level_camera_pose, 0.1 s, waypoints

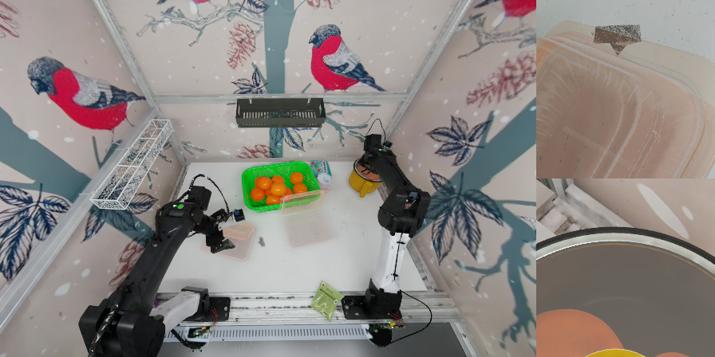R 521 653 621, 55 70 45, 64 0 -77, 32. L -148 633 260, 46 88 11, 28 -3 -96, 91. Camera 804, -1 77 64, 100 1 0
R630663405555570545564500423032 L463658315546588511528497404091

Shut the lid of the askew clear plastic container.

R630664404554572544565499424056 L462664310546588511526498404092
